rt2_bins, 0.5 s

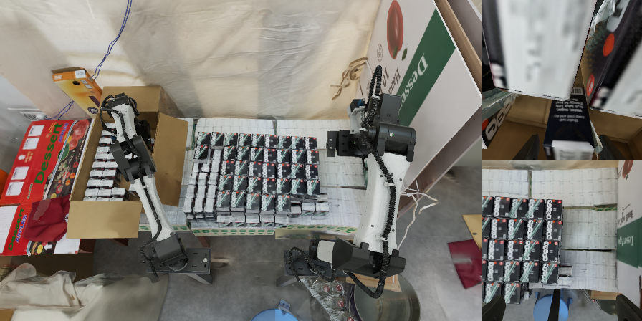R 278 -269 382, 47 2 -88, 1 -100 -1, 94. L 465 420 66, 1 -13 -99, 97 24 -2, 52. Camera -124 21 1041, 47 1 -88, 2 -100 0

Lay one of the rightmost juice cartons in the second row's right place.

0 128 128 128 128 128 128 0 128 128 128 128 128 128 149
